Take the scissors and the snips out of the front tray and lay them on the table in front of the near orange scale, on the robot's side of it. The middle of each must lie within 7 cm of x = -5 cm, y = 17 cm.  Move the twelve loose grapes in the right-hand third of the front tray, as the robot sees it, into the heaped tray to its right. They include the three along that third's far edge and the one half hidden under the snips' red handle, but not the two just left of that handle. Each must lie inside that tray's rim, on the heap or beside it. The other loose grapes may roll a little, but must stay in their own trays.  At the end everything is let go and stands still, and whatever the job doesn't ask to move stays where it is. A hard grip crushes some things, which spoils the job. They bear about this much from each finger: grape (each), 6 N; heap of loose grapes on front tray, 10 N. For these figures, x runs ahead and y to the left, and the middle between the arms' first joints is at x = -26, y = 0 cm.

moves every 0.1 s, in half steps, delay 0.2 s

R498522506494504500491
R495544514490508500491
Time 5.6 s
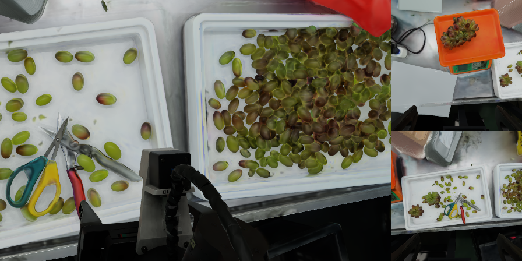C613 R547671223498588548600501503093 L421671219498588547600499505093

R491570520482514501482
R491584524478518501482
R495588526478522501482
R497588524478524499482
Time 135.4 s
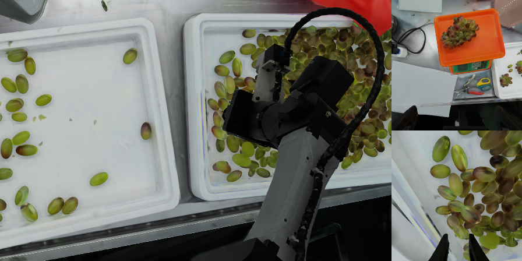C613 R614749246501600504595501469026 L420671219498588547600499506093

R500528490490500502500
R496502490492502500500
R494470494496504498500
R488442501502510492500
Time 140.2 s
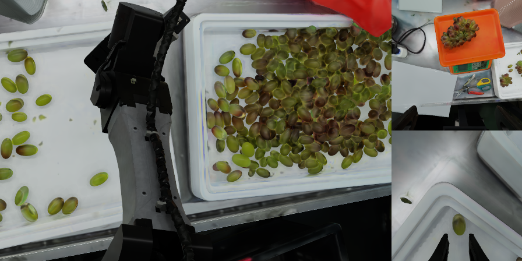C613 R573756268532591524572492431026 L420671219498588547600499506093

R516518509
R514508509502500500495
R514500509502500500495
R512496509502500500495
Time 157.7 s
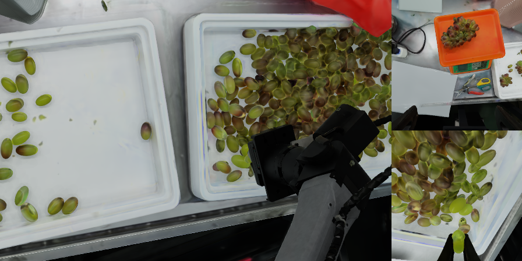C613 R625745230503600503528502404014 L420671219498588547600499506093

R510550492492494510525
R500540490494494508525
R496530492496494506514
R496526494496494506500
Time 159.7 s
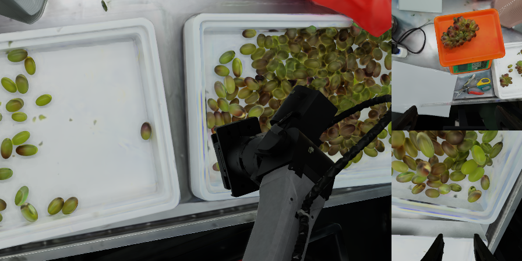C613 R602740232508600497526495403038 L420671219498588547600499506093

R431488527513518477500
R431496527513518477500
R437510527513518479500
R447518526513518479500
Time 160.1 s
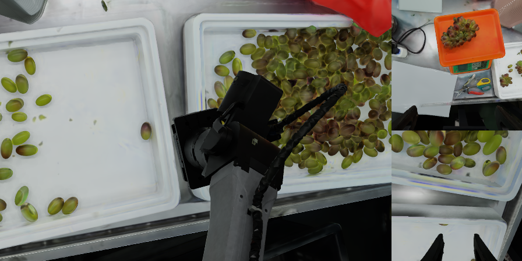C613 R588741236515599498522495403038 L420671219498588547600499506093

R471510521513516483500
R491516518513514485500
R505520516513512485500
R505528512509510486500
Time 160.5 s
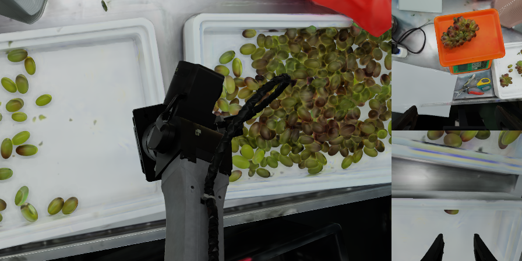C613 R580746238520598500518496402038 L420671219498588547600499506093

R502532510507508488500
R502532508504506490500
R500530504502506492500
R500526504502504492500
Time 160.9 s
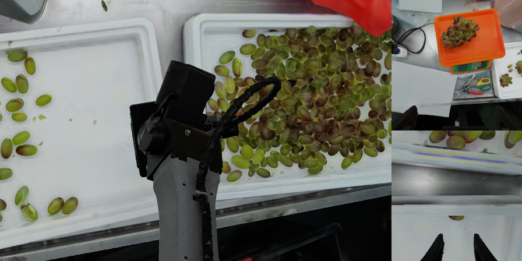C613 R580750239523597502515499401038 L420671219498588547600499506093

R500522504502504492500
R498522502502504492500
R498524500500504494500
R498518500500504494500
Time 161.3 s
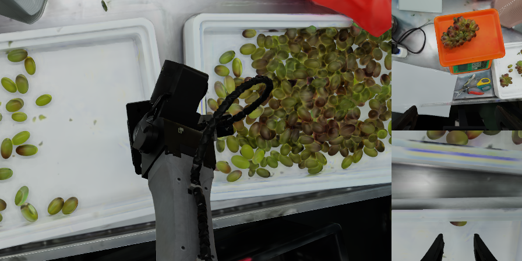C613 R580752240524597503514500401038 L420671219498588547600499506093

R498514500500502494500
R498508498500502494500
R498506498500502494500
R498506496500502494500
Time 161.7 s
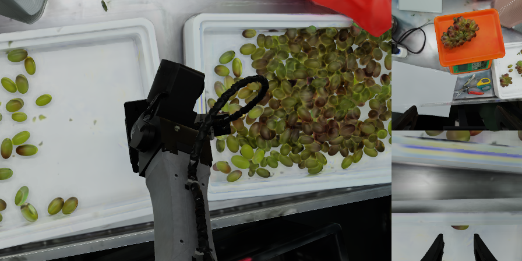C613 R580754240524597503514500401038 L420671219498588547600499506093

R498506496498502494500
R498504496
hold
hold
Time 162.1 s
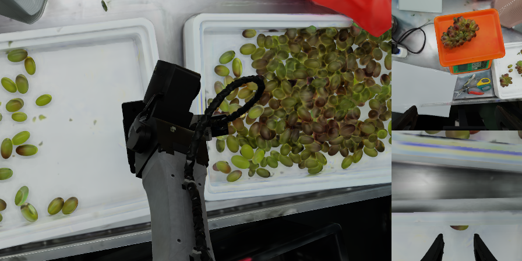C613 R580755240526597503514499401038 L420671219498588547600499506093

hold
hold
hold
hold
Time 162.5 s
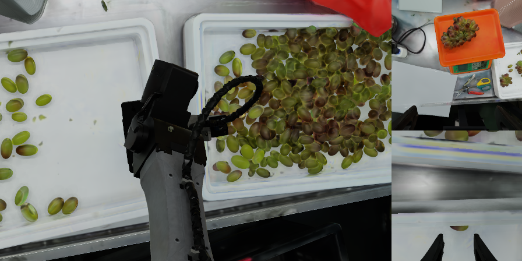C613 R580755240527596503513499401038 L420671219498588547600499506093

R502502498
R506504496500502502500
R508510496
R510514496
R510520498
R512524501
R512522501
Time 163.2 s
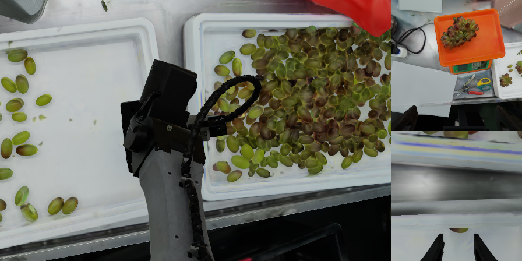C613 R580757240527596502513499401038 L420671219498588547600499506093

R512518503
R510510502502500500495
R508504502502500500495
R506500500502498500495
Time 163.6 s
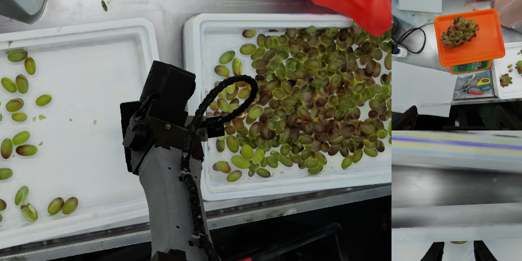C613 R581760240527596502512498401037 L420671219498588547600499506093

R506500500502498500495
R506500498500498502495
R506498500500498502495
R506496502502498502495
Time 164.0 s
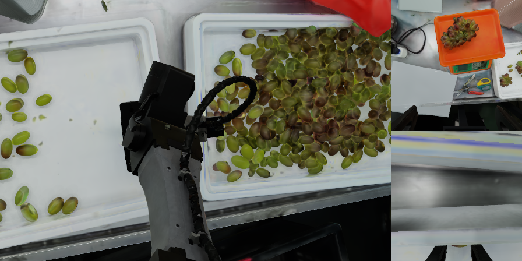C613 R581760240527596502512499401029 L420671219498588547600499506093

R502498502
R502496502
R502496504
R502496502
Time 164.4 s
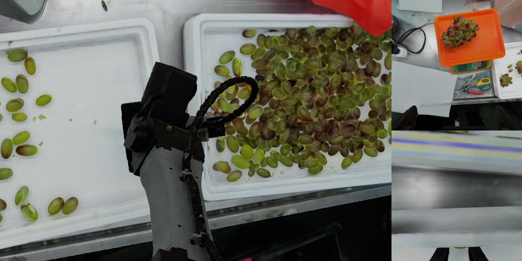C613 R582761240527596502513499401025 L420671219498588547600499506093

R500488502
R498480502
R494470502
R492458502
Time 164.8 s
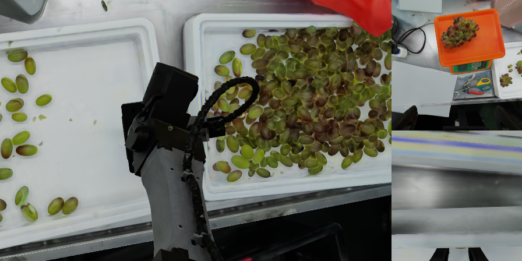C613 R582761240526597502513499401025 L420671219498588547600499506093

R492460502
R494464506
R496472508
R496476508
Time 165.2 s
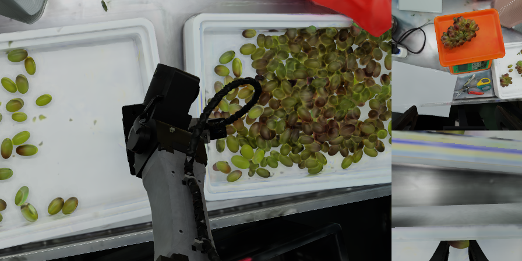C613 R581758239526597502513498401025 L420671219498588547600499506093

R496476510
R498478510
R498484510
R498492506
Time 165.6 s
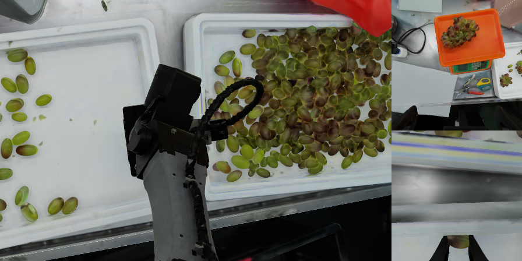C613 R581756239526597502513499401025 L420671219498588547600499506093

R496498502
hold
hold
hold
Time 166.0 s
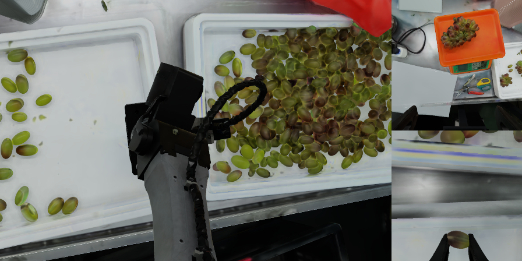C613 R581755239526596503513500401025 L420671219498588547600499506093

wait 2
R500476500
R496452498500500502500
R512432499500500506500
R528424497500500510500
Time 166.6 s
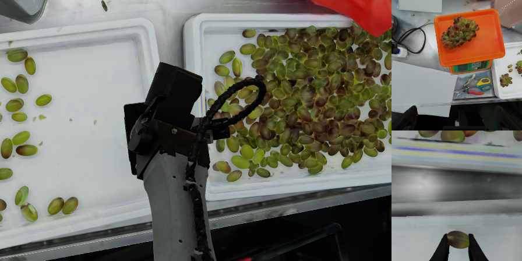C613 R581753239526597503513499401025 L420671219498588547600499506093

R552446492495500514500
R571472483491498518500
R577496480489496520500
R575518481489492524500
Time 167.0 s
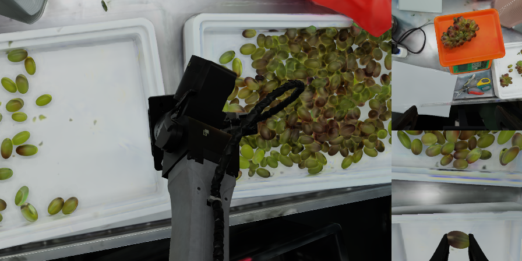C613 R589739242525597506510504401025 L420671219498588547600499506093

R569536483487490525500
R567540485487490527500
R539536488489490522500
R541534490491490522500
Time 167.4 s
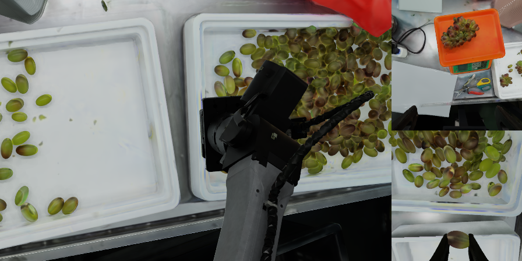C613 R605738241519598505508503400025 L420671219498588547600499506093

R547538486491490522500
R566544495493492524500
R577552488493494524500
R569566483491494526500
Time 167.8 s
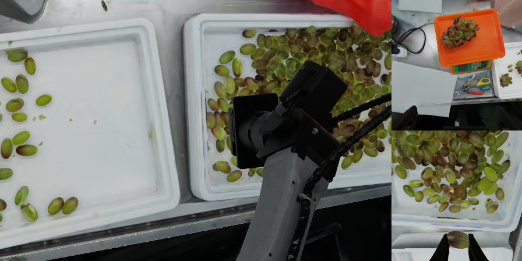C613 R615737243514599505510503401025 L420671219498588547600499506093

R557578485491492528500
R531588485491490524500
R511594484493490522500
R491576484493492518525
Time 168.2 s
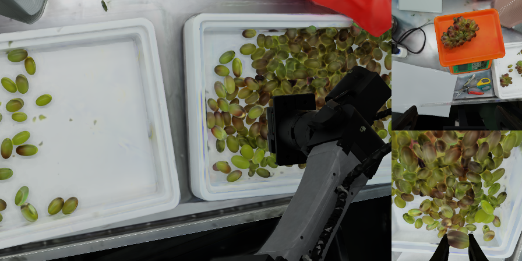C613 R630743243509600504509503400025 L420671219498588547600499506093

R490556492495494514525
R492542496497496512514
R492540496498496510500
R490540494497496512500
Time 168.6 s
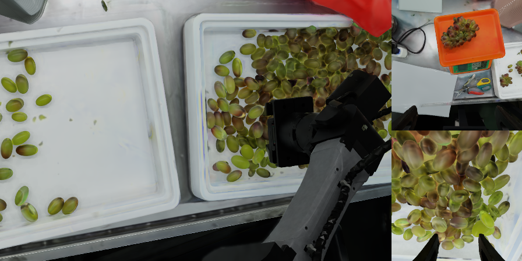C613 R630747241506600502510501401049 L420671219498588547600499506093

R490542492497496512500
R488518493498496510500
R488486495498498506500
R484450495
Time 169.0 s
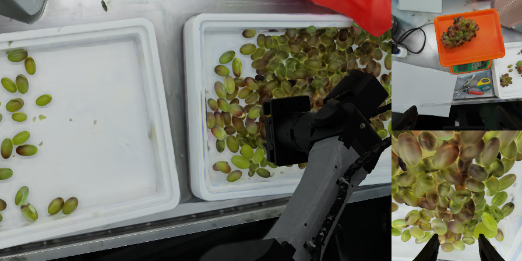C613 R629751241502600501512501401049 L420671219498588547600499506093

R480428497
R468416493
R460398496504500498500
R450392498
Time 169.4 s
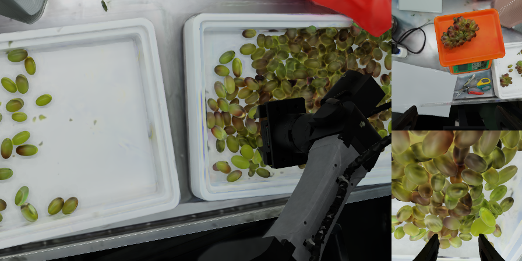C613 R627749239499600498512498401049 L420671219498588547600499506093

R440400497
R432416491502502500500
R430426489
R434436489
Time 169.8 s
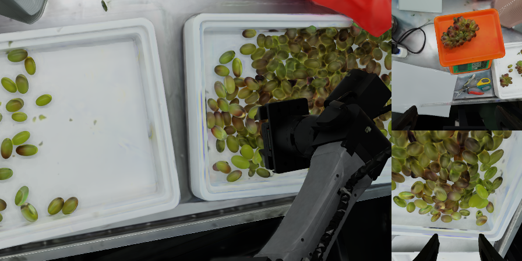C613 R619736239500600499515499401049 L420671219498588547600499506093

R440442489
R448448492502506498500
R458454494502506498500
R464458492502506498500
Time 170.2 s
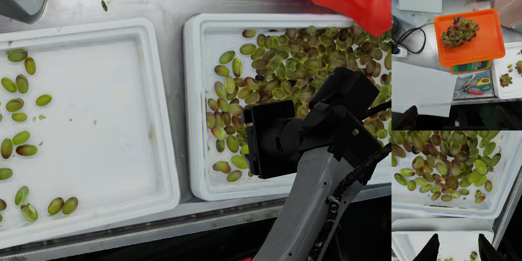C613 R610731238499600498515499401049 L420671219498588547600499506093

R470462491
R472462491
R474462493
R474462493
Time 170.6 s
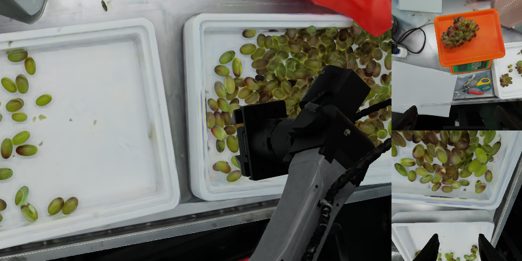C613 R606729238498600498514498401049 L420671219498588547600499506093

R472464493
R478466493
R484468495
R488470495
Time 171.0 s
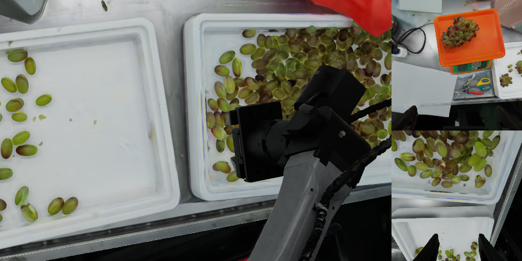C613 R604727237498600498514498401049 L420671219498588547600499506093

R490472496
R490472496
R490472496
R492476496
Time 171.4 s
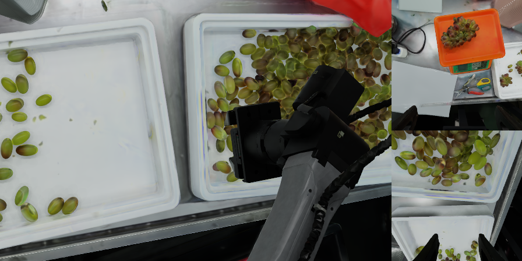C613 R603727237498600498514498401049 L420671219498588547600499506093

R494484498
R498496498
R498506498
R500506498
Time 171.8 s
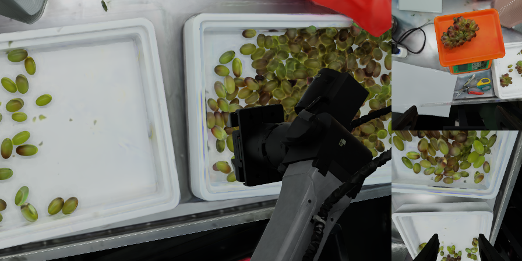C613 R602723237500600500513500401049 L420671219498588547600499506093

R500506500
hold
hold
hold
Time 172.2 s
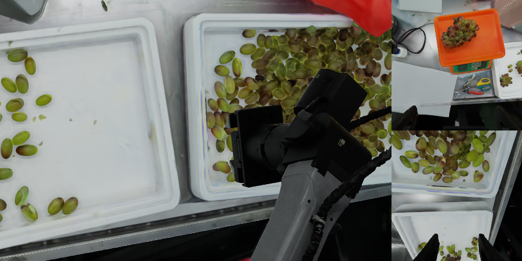C613 R602723237500600500512500401049 L420671219498588547600499506093

hold
hold
hold
hold
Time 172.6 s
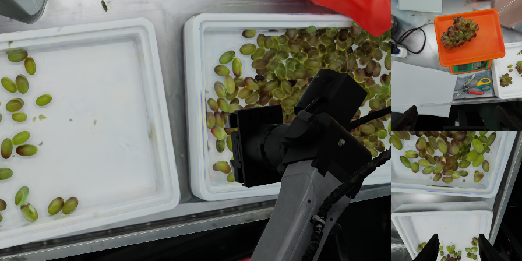C613 R602723237500600500512500401049 L420671219498588547600499506093

hold
hold
hold
hold
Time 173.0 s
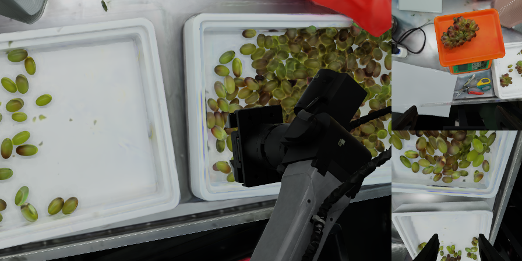C613 R602723237500600500513500401049 L420671219498588547600499506093

hold
hold
hold
hold
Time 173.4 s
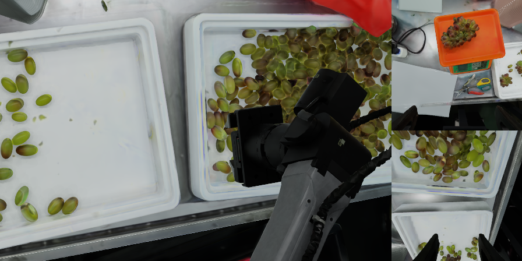C613 R602723237500600500513500401049 L420671219498588547600499506093

done
